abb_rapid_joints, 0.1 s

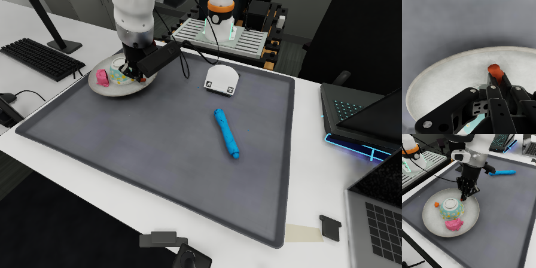R joints -43 28 42 -120 -51 124 133, 544 -98 54, -9 -35 -93, 98 -21 -1, 10. Camera 900 303 421, -51 -22 -83, -42 91 2
MoveAbsJ [-43.4,28.2,42.1,-119.8,-50.9,124.2,132.7], vmax, fine, tool0;
g_MoveTo 9.9;

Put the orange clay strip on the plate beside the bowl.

MoveAbsJ [-43.1,28.3,41.9,-119.3,-50.3,124.8,132.9], vmax, fine, tool0;
g_MoveTo 0.0;
